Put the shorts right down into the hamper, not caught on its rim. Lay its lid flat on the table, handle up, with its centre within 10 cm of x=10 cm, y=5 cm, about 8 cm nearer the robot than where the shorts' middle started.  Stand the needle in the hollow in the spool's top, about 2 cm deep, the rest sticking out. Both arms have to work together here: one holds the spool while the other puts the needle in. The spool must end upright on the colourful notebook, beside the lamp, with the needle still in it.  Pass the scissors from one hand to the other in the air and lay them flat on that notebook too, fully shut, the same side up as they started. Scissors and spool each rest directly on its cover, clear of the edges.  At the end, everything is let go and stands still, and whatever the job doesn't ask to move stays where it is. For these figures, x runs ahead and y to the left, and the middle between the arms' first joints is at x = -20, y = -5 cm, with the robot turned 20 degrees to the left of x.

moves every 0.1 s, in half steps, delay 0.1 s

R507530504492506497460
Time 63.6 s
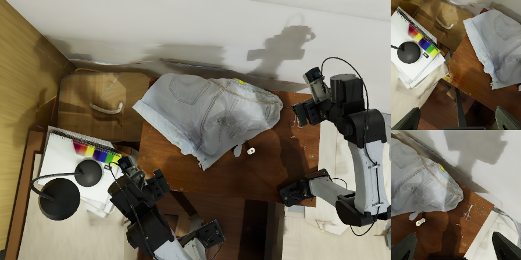C581 R580736307479588543590500544092 L459736249481588544590497544092

R515558507485512498460
R518568509482516495460
R521572511482518495471
R525576516480520494483
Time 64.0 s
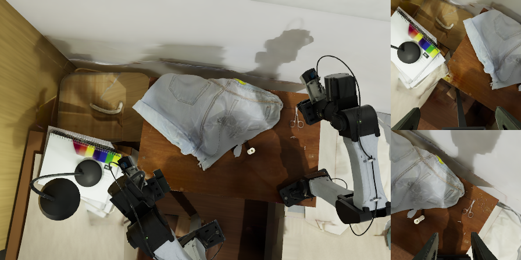C581 R581745307481591536591502541034 L459736249481588544590497544092

R528584515477522495500
R522560514483518496500
R521560511484518495500
R522564514484520495500
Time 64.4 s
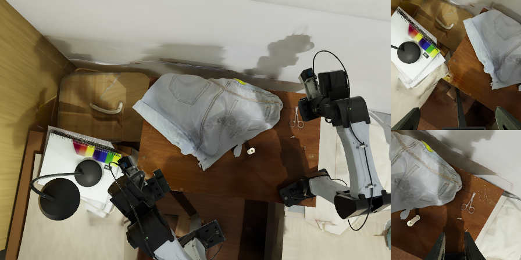C581 R584756309486595527594504533024 L459736249481588544590497544092

R526582514478522493500
R523562512483518494500
R522562510484518495500
R525566513484518495500
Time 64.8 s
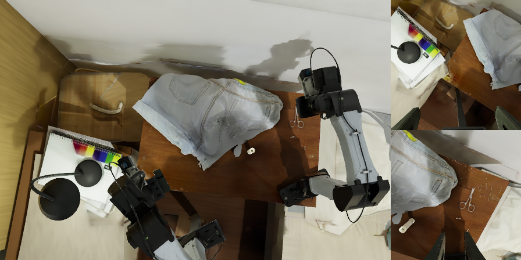C581 R587769311491598517597505524024 L459736249481588544590497544092

R529582511478522493500
R523564508482518495500
R522562507483518494500
R523566512483518494500
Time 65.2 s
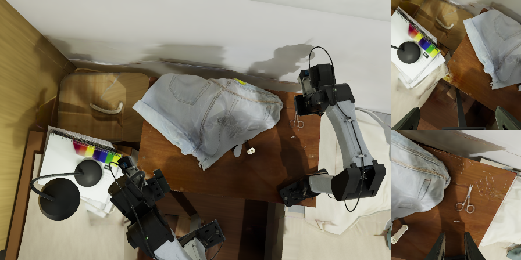C581 R590780312494600508599505515024 L459736249481588544590497544092

R526578512478520493500
R525564506483516494500
R522552507487516494500
R519544507489514495500
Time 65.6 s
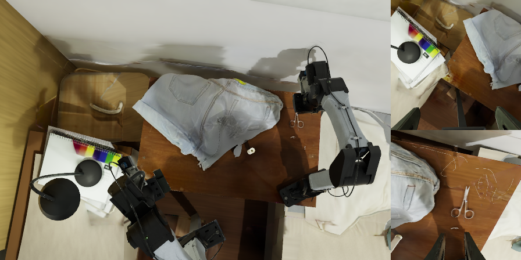C581 R593791313497600498600504506024 L459736249481588544590497544092

R517546506489512495500
R517542504489512495500
R517532504490510496500
R514528504493508496500
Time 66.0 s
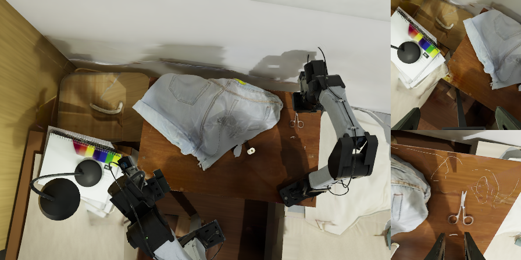C581 R594797314498600492600502501024 L459736249481588544590497544092

R513524506495508497500
R513522506495506497500
R514522504493506496500
R513522506495506497500
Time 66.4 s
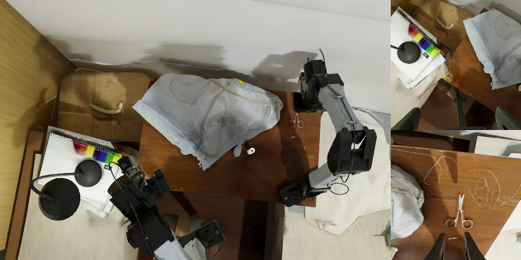C581 R595800314498599489600502498024 L459736249481588544590497544092

R509516508498506496500
R509510508
R507506507
R507504507
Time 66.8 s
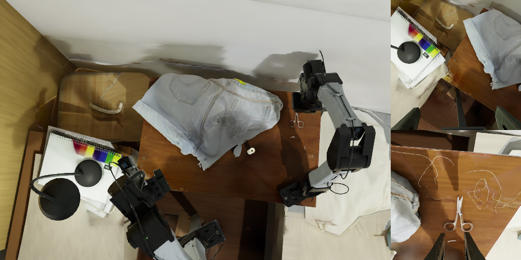C581 R596802314498599487600501497024 L459736249481588544590497544092

R507504507
R507504507
R507504507
R506500506
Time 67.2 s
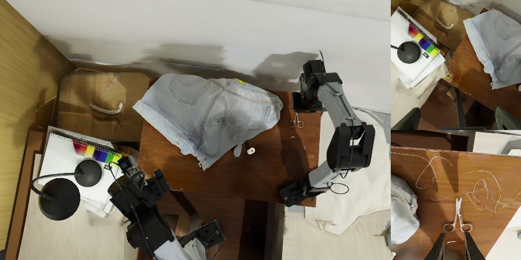C581 R596803314499599486600500496024 L459736249481588544590497544092

R504498505
R501498506
R500498504
R500498504
R500498504
R500498504
R500498504
R498498503
hold
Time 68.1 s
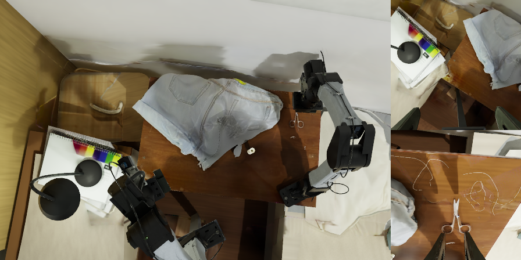C581 R597803315500599487600500495024 L459736249481588544590497544092

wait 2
R500516500
R502530501
R503538492
R504538479493502500500
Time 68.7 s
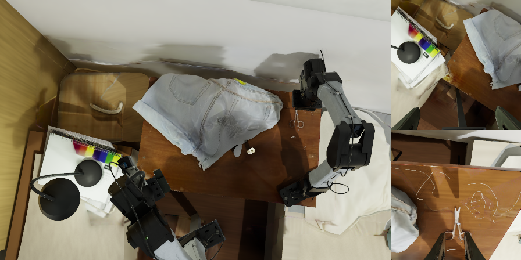C581 R597805318499600491600500495024 L459736249481588544590497544092

R504536472490502501500
R504534472490502501500
R503532473491502499500
R503528473490500501500
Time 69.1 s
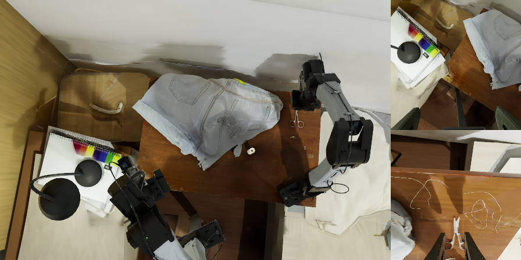C581 R597808318499600491600500495024 L459736249481588544590497544092

R503528473490500501500
R503530473491500499500
R501528472491500499500
R501522472491500499500
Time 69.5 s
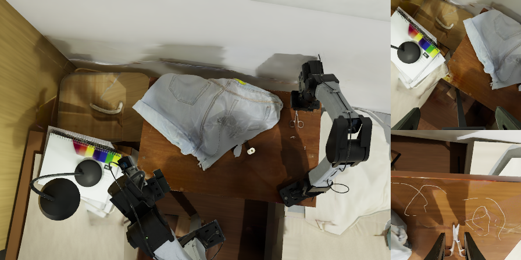C581 R597811318499600491600500494024 L459736249481588544590497544092

R501518472493500500500
R501514472493500500500
R501514472491500499500
R500512474491500499500
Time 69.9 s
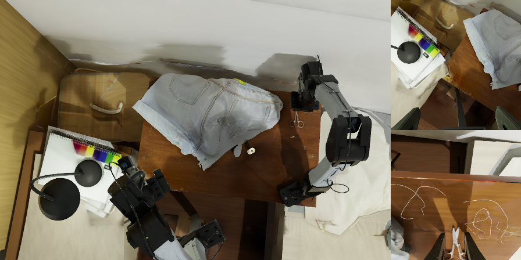C581 R597812318499600491600500494024 L459736249481588544590497544092

R500512474493500500500
R501510477493500500500
R501504487
R501504487496500500495
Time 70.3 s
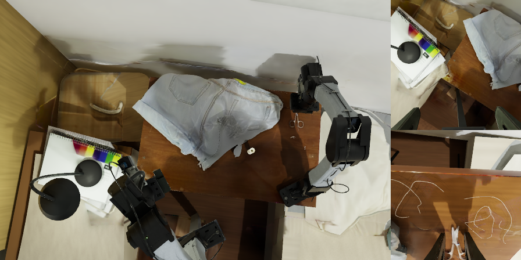C581 R597813317499599489600500494024 L459736249481588544590497544092

R500504488496500500495
R500504488496500500492
R500504488496500500492
R500504488497500501492
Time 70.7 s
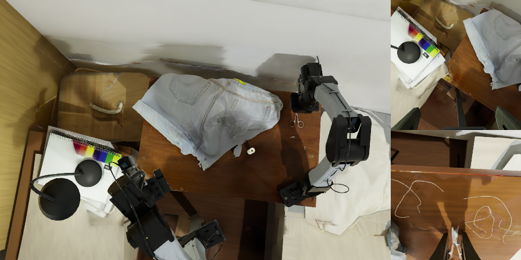C581 R597813317499599489600500494016 L459736249481588544590497544092

R499504490497500501494
R499504490497500501495
R499504490497500501495
R499504490497500501495
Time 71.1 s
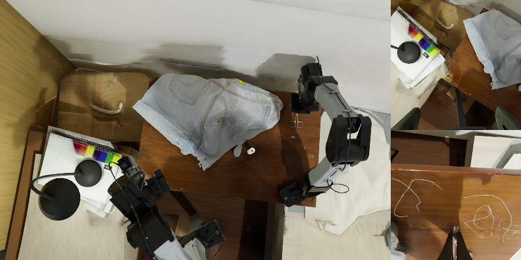C581 R597813316500599489600500494006 L459736249481588544590497544092

R499504490497500501495
R499504490497500501495
R499504490497500501495
R499504490497500501506
R499504490
R499504490
R499504490
R499504490
R499504490
R499504490
R499504490
R495476490 L520514513506502502473
R489446488 L543528525513502506473
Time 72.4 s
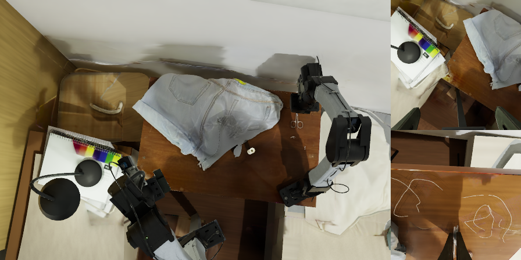C581 R597813316500599488600500494005 L459737250481588544590498544085

R484428495502498501500 L554532523516502505488
R459420519513494501500 L560528517517498506500
R435418532521490504500 L558528520519494507500
R416424525519488503500 L560536524517494506500
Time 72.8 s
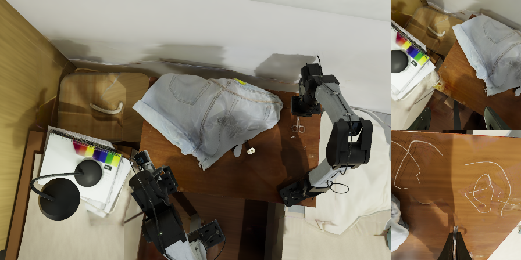C581 R595807311501598482600499495005 L468742256481583553592497538066

R438440520517494504500 L536526511510490504500
R433448519516494505500 L532526509511490505500
R424450515516494505500 L536526518517490506500
R404448513517490506500 L551534521519494507500
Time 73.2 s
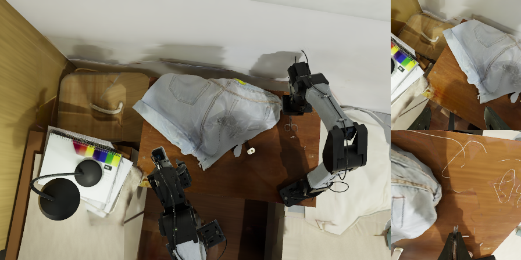C581 R586802311503599484600498501005 L477748261480578559593496537066

R425452514516494508500 L533524512513490506500
R424450511516494508500 L530526512513490506500
R418448510515494510500 L535526520519490507500
R400444508515490510500 L545534522519492507500
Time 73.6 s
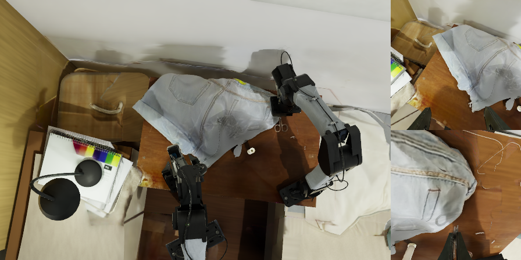C581 R575799310504599487600497506005 L487754265479572566594496535066

R421452509513494509500 L527526510513490506500
R419456508513494509500 L525524513515488507500
R415458503509494508500 L534524521518490509500
R400456500509490508500 L546536525520494510500
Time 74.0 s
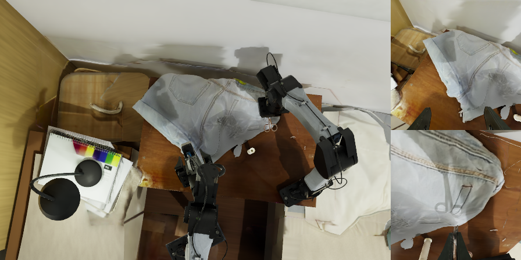C581 R564795310503600492599498512005 L495759270478565573594495533066

R422466503507494507500 L526532514511492509500
R423470501507494507500 L522536514511490509500
R417468500506492506500 L533530523515490510500
R400464498507490507500 L545540526517494511500
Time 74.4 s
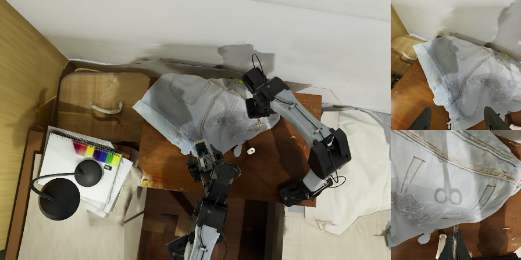C581 R552791309503600494599498517005 L504764274477557579595495532066

R421470497507492507500 L526534514511492509500
R424468497507494507500 L523534512511492509500
R417466497506492506500 L532532520515492510500
R405464496507490507500 L543540522514494511500
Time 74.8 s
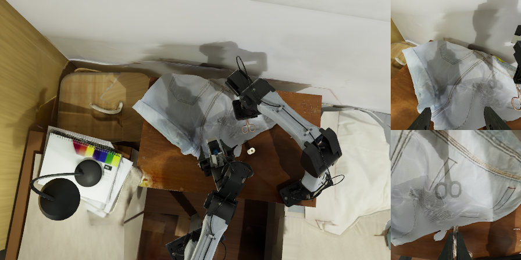C581 R541788308502600496598499521005 L512769279476549583595495530066

R422470496506490506500 L526538512509494513500
R436472497507494504500 L518528509510492511500
R441472500507494504500 L517520511511492509500
R442474498507494504500 L518522509508494510500
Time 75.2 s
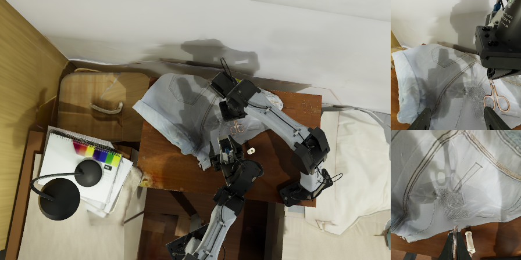C581 R530786307501600497597500526005 L519774283475543587595496530066

R449476498507494504500 L511522505506496509500
R458478499507494504500 L508518503506496509500
R464478501507496504500 L506516502505496508500
R465480499507496504500 L507516500502496508500
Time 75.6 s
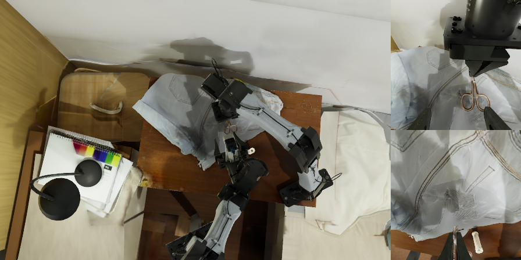C581 R524784306501600498596500528005 L523777286474538589595495530066

R467480500505496503500 L504512500502498508500
R468480498505494503500 L506510502505498508500
R467480500507494504500 L506510502505498508500
R472482499507496504500 L502512497499498509500
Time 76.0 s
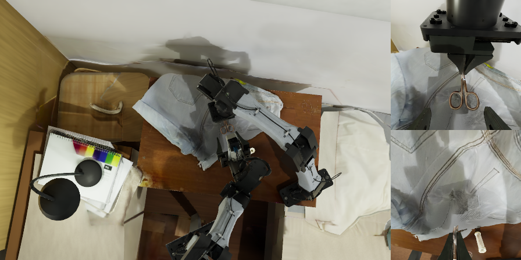C581 R521784306500600499596500529005 L525778287473536590595495530066

R478482498505496503500 L496510495497498508500
R482484498 L496504495501498506500
R483484501505498503500 L496504495501498506500
R483484501505498503500 L496506495498498506500
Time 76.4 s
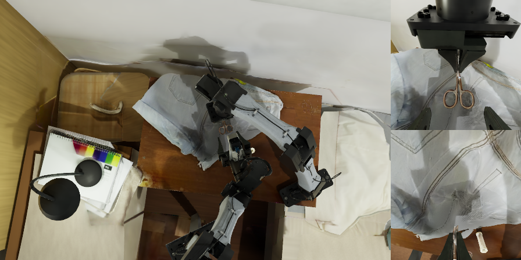C581 R520783306500600499595500530005 L526779287473535590595496530066

R483484501505496503500 L494506494498498506500
R487488499 L496504495
R494494498 L496504495
hold
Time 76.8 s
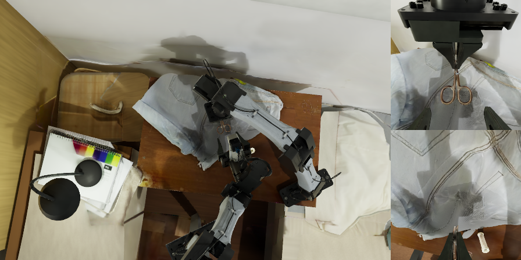C581 R518782306499600501595501531005 L525779287472535589595498531066

hold
hold
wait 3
L497506512
L495510523
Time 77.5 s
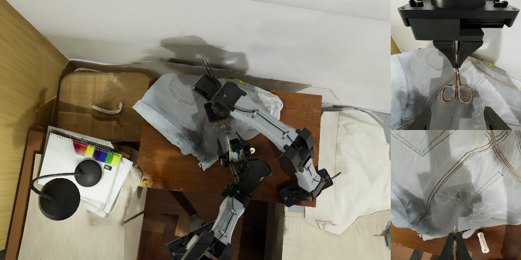C581 R518781306499600501595501531005 L525780287471534589595499531066

L492512528
L494506525
L497498524
L500494526
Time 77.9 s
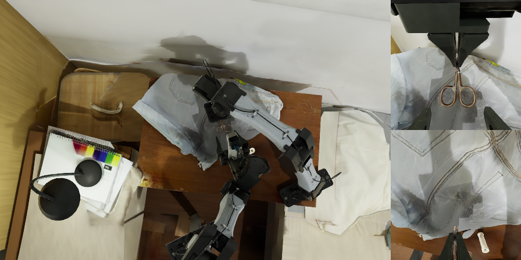C581 R518781306499600501595501531005 L524783288470535589595501531066

L498494529
L500492531
L500490533503502495500
L504486531503502495500
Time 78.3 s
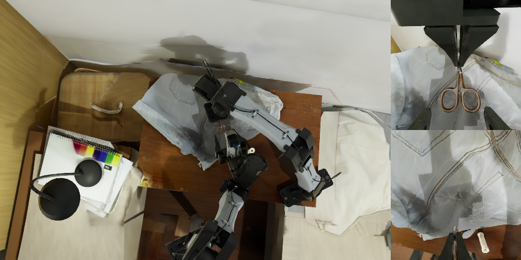C581 R518781306499600501595501531005 L523785290470536588595502531066

L506480528504502493500
L507478523505502492500
L505478522507502493500
L506478520506502494500
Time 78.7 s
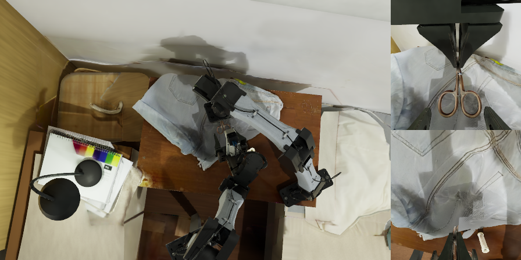C581 R518781306499600501595501531005 L523785291470536588595503531066

L504480519504502493500
L505484515503502495500
L504492509
L502496504
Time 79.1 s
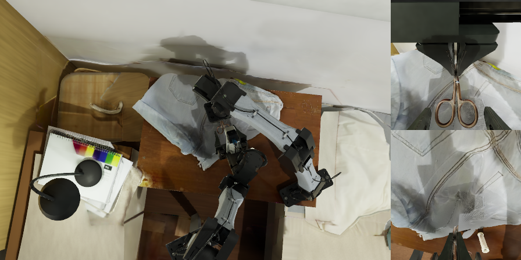C581 R518781306499600501595501531005 L523783293472535589595500530066

hold
hold
L500498500500500500495
L500498500500500500495
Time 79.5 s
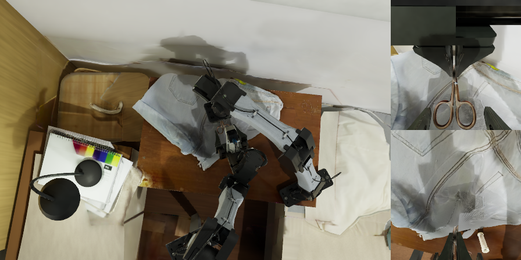C581 R518781306499600501595501531005 L524783294472535589595499530065

L500498500500500500492
L498500499500498500492
L498500499500498500492
L501498498500500500492
